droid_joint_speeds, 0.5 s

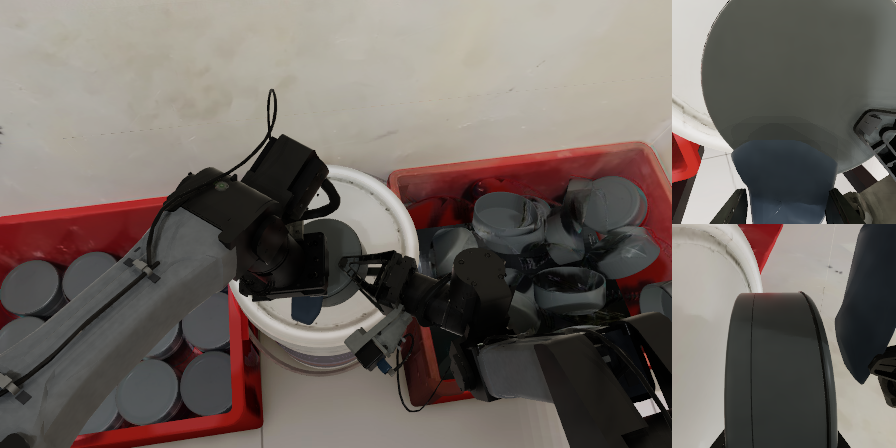R joints 14 97 18 62 -47 -110, 296 -27 92, 45 87 -21, -1 24 97, 43. L joints -32 93 75 -62 10 -33, 263 35 131, 6 -24 -97, 1 -97 24, 45. Camera 60 -4 718, 44 0 -90, -1 -100 0

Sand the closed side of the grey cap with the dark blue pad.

[0.00, -0.01, 0.00, -0.01, 0.00, 0.00, 1.00, 0.00, 0.00, 0.00, 0.00, -0.01, 0.00, 0.96]
